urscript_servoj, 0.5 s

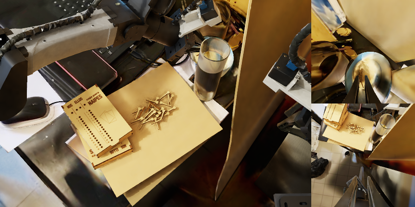R joints 46 46 61 -76 -4 -8, 114 -264 220, 29 40 -87, 82 -58 0, 24. L joints -50 153 131 -21 29 22, 370 -162 58, 5 -80 -59, -100 -8 2, 13. Camera -106 -52 748, 43 0 -90, 0 -100 0
servoj([0.7978, 0.8015, 1.0644, -1.3183, -0.0751, -0.1332]) # right
rq_move(190) # right
servoj([-0.8700, 2.6643, 2.2909, -0.3641, 0.4990, 0.3863]) # left
rq_move(219) # left

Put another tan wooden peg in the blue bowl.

servoj([-0.8279, 2.4058, 2.0188, -0.3127, 0.5542, 0.4264]) # left
rq_move(149) # left
